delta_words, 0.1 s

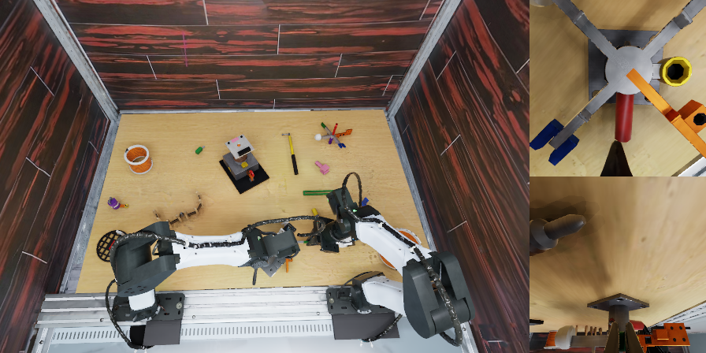R 154 891 281, -51 86 -1, 1 0 -100, 6. L 29 901 236, 18 96 20, 72 2 -70, 0. Camera 936, 1 86 50, 100 -1 0

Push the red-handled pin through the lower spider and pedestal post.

R right 0 close 6 L left 18 near 12 tipnear 1 tipleft 2
